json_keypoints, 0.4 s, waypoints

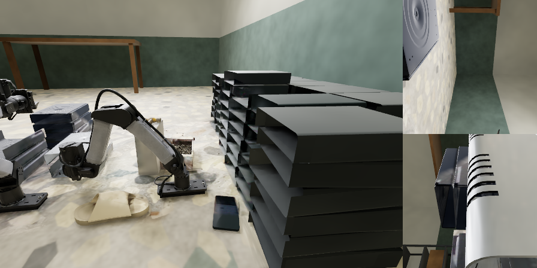R 197 146 124, 96 29 -1, 0 -3 -100, 3. L 330 345 343, 100 0 -1, 1 1 100, 32. Camera -682 -289 514, 92 -14 -36, -15 -99 0
{"right": {"points": [81.7, 111.4, 125.6, 196.5, 146.4, 136.0, 196.5, 145.8, 112.9]}, "left": {"points": [210.1, 345.2, 344.3, 330.4, 344.8, 368.8, 329.8, 344.4, 317.0]}}

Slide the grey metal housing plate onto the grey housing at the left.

{"right": {"points": [79.9, 118.2, 116.9, 194.5, 154.0, 125.9, 194.5, 153.4, 105.9]}, "left": {"points": [210.2, 344.0, 344.5, 330.6, 344.6, 369.3, 329.9, 344.3, 316.7]}}
